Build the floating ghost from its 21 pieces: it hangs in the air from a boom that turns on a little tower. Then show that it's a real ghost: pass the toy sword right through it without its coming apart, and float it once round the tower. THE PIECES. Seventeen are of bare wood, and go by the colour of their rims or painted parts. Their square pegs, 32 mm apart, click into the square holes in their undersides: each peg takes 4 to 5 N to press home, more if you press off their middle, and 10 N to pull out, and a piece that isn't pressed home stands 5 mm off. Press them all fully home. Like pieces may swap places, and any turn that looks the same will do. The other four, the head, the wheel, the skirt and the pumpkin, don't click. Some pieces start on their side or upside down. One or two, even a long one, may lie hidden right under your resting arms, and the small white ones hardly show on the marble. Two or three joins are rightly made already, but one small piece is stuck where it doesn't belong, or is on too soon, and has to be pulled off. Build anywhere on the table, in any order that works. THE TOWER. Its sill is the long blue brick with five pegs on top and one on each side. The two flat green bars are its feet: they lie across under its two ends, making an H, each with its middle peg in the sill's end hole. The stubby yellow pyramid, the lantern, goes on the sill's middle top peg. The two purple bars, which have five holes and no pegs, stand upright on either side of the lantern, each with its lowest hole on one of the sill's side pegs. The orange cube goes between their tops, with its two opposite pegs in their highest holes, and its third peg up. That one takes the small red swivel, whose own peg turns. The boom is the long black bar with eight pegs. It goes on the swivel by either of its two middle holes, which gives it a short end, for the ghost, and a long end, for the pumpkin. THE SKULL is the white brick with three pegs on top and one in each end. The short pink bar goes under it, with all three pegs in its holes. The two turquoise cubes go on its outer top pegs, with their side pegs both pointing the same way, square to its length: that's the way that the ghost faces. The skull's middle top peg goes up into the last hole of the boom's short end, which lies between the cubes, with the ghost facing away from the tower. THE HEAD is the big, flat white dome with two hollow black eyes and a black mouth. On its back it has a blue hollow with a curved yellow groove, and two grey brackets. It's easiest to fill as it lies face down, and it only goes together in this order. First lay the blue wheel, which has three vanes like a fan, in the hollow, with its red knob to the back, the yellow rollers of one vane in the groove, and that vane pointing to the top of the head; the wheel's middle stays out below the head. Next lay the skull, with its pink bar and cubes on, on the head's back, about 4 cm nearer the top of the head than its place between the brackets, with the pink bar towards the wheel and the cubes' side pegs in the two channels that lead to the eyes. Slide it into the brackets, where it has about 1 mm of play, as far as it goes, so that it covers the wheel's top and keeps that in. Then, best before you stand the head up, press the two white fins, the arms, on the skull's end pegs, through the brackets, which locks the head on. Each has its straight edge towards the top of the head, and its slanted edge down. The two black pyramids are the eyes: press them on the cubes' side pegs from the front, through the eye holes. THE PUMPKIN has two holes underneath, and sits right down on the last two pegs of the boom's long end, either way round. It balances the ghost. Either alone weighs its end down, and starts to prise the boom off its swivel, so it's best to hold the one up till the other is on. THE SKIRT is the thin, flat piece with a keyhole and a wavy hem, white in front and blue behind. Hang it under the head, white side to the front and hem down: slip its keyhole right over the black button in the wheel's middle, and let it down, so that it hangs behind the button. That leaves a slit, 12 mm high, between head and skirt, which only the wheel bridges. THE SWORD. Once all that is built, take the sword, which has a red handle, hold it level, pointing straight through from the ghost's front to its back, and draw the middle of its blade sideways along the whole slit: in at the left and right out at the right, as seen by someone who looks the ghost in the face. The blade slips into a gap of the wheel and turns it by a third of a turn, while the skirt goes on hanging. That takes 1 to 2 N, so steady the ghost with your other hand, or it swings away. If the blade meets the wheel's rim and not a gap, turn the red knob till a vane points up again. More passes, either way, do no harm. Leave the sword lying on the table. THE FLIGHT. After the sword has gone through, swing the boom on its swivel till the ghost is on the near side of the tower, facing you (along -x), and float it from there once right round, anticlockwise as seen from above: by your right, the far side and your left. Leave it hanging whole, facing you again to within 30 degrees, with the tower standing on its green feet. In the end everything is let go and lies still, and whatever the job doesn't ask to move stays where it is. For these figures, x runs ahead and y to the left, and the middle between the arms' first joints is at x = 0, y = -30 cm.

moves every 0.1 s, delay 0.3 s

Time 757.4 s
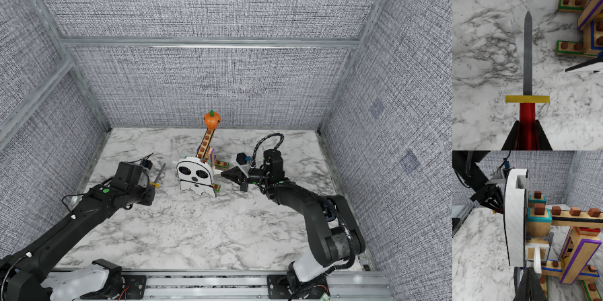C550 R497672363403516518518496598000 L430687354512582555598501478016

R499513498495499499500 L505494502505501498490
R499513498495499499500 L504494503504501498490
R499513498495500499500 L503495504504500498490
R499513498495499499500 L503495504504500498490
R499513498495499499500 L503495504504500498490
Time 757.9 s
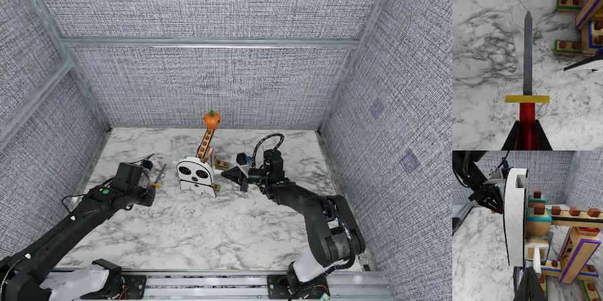C550 R497672363403516518518495598000 L431687353512582556597501477016

R499513498495500499500 L503495504504500498490
R499513497494499499500 L503495504504500498490
R499513498494499499500 L503495504504500498490
R499513498494500499500 L503495504504500498490
R498513497494499499500 L503495504504500498490
R499513498494499499500 L503496504503500498490
R499513498494500499500 L502497503
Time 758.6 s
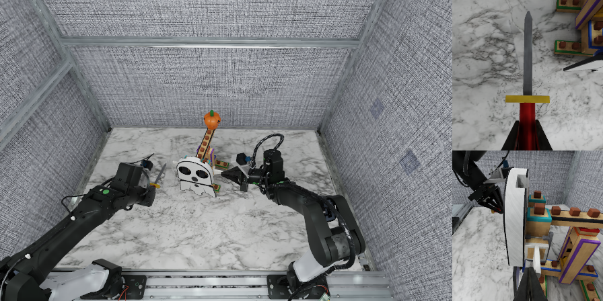C550 R497672363403516518518495598000 L431687354513582556597501477016

R499513498494499499500 L501498502
R499513498494499499500 L501499501
R499513498494500499500 L501499501
R499513497494499499500 L502499501
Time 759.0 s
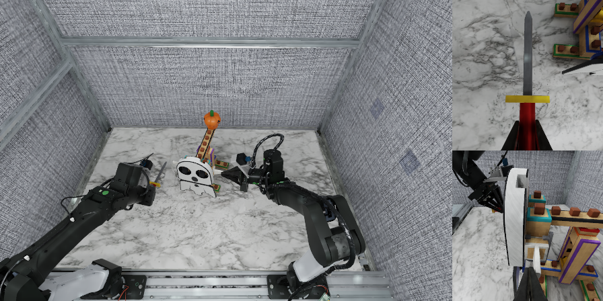C550 R497672363403516518518495598000 L431686354513580558597500477016

R499513498494499499500 L502499501
R499513498494499499500 L502499501
R497513497494499499500 L509499499
R496513496494498499500 L517499497
R495513496494498499500 L525499495
R494513495494498499500 L524499496
R493513495494497499500 L519499499501496501490
R493513495494498499500 L511499503501494501490
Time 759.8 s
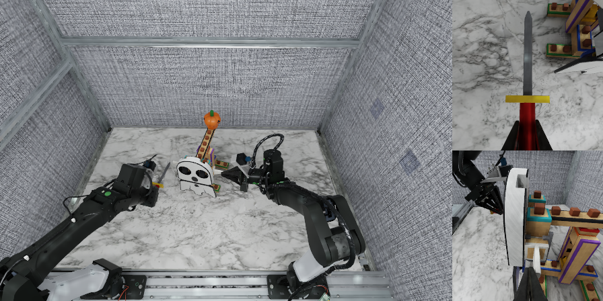C550 R497672363403516518518494598000 L436686353516580557597499474016

R493513495494497499500 L508496505502494501490
R492512495495497499500 L508493506502494500490
R492512496495497499500 L508492507503495500490
R491511495495497499500 L505491508503496500490
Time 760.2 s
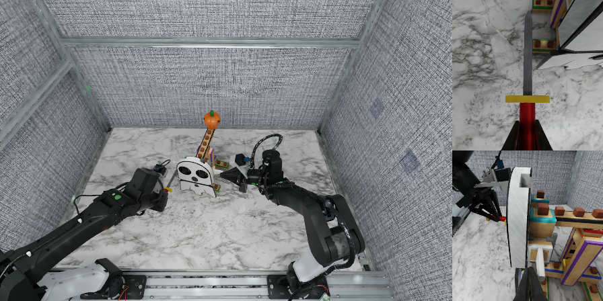C550 R496672362403516517516495599000 L443687350517581556596499473016

R490510495495496499500 L501491509503496501490
R489509495495496499500 L499491509503496501490
R489509496495496499500 L500491509503497501490
R491508497495497500500 L500492508502498501490
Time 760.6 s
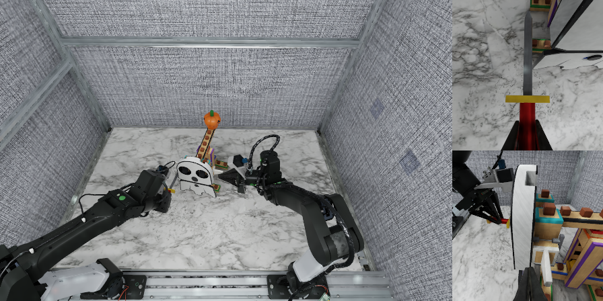C550 R494673361403517515514495599000 L446688349517581556597498474016

R492507497496497500500 L500492508502498501490
R494506498496498500500 L500492508502498501490
R495506499496498500500 L500492508502498501490
R496505500496498500500 L500492508502498501490
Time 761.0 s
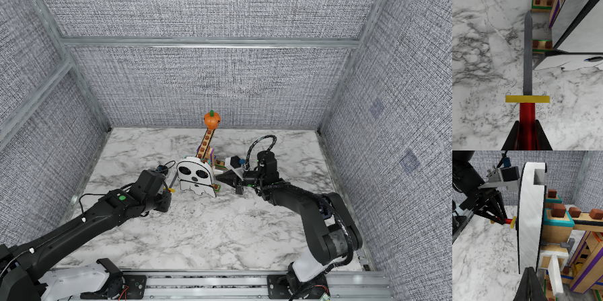C550 R492674360402517512512496599000 L446688349516581556597498475016

R496505500496498500500 L500492507502498501490
R496505500496498500500 L500492507502498501490
R496505500496499500500 L499492507502498501490
R496505499496498500500 L499492507502498501490
R497504499497499500500 L499492507502498501490
R497503499497499500500 L500492507502498501490
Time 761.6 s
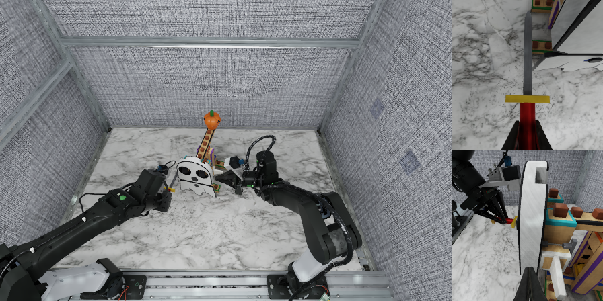C550 R491674360402517512511496599000 L446688350516581556597498475016

R497503499497499500500 L500492507502498501490
R497503499497499500500 L499494506
R497503499497499500500 L498497504
R497503499497499500500 L498497504
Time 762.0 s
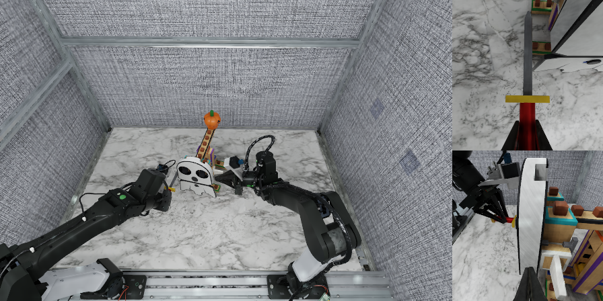C550 R491675360402517512511497599000 L446687350516581557597498475016

R498502499 L499497504
L498497504
L498497504
L498497504
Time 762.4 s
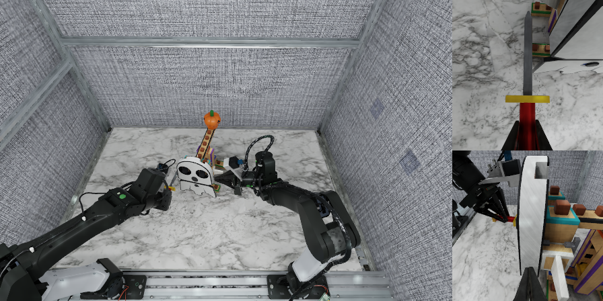C550 R491675360402518511511498599000 L446686350516580557597498475016

L499497503
L499497504
L499497503
L499498503
L499498502
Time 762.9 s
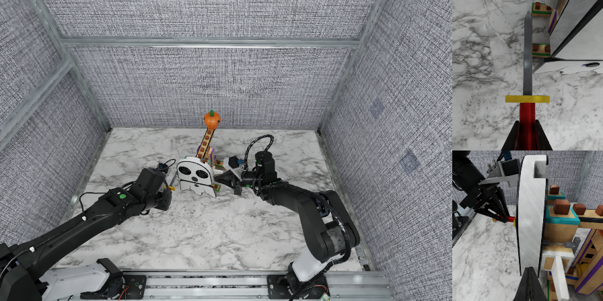C550 R491675360402517511511499599000 L446686351516580558597499476016

L499498502
L499498502
L499498502
L501498502
L504498501
L507499499
L508500498501499500490
L508501498
